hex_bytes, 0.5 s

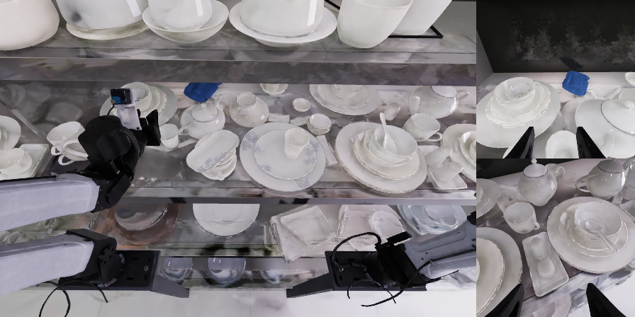R 632 393 274, 33 57 75, 91 1 -41, 66. L -237 393 423, 1 12 99, 100 2 -1, 44. Camera 566, 1 81 58, 100 -1 0

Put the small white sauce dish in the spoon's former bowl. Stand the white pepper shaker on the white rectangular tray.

8008008008008008004CC7FC7FC7FE800800800876
